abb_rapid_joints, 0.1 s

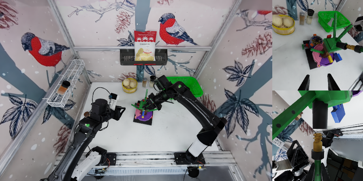R joints 38 98 111 -76 -40 86, 229 12 314, -12 72 -68, -64 -58 -51, 10. L joints -22 48 58 -42 18 -9, 238 157 291, 64 -58 -51, -50 -81 30, 29. Camera -127 74 901, 65 -1 -76, -1 -100 1
T_ROB_R: MoveAbsJ [38.5,97.8,111.3,-75.6,-40.1,85.6], vmax, fine, tool0;
T_ROB_R: g_MoveTo 10.1;
T_ROB_L: MoveAbsJ [-21.6,47.8,57.8,-41.7,17.7,-9.4], vmax, fine, tool0;
T_ROB_L: g_MoveTo 28.6;

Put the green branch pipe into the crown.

T_ROB_R: MoveAbsJ [38.5,98.0,110.7,-75.5,-40.2,85.5], vmax, fine, tool0;
T_ROB_R: g_MoveTo 0.0;
T_ROB_L: g_MoveTo 27.9;
